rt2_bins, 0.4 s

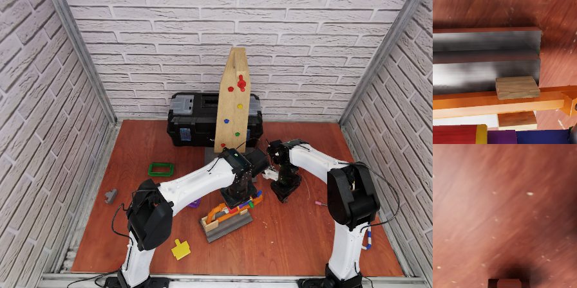R 316 -207 40, -15 -13 -98, 64 -77 0, 41. L 247 -20 128, 6 -12 -99, 46 -88 13, 0. Camera -116 65 887, 63 -1 -78, 1 -100 1

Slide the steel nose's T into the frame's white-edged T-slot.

0 126 128 120 128 128 128 139 128 128 128 128 128 128 255
